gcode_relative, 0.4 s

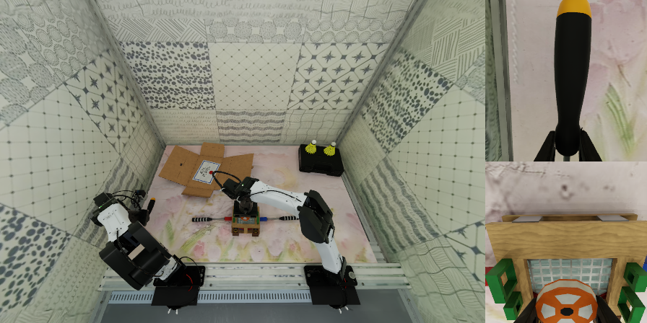R 230 38 66, -1 0 -100, -3 -100 0, 47. L 203 484 95, 33 -2 -94, -1 -100 1, 20. Camera -94 53 859, 63 0 -77, 0 -100 0

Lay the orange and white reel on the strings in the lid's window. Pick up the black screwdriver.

T1 G91 G1 X-0.4 Y-0.4 Z-17.6 A0.0 B0.0 C0.0 S36.3
T2 G91 G1 X-0.2 Y-0.2 Z-0.4 A0.0 B0.0 C0.0 S7.2
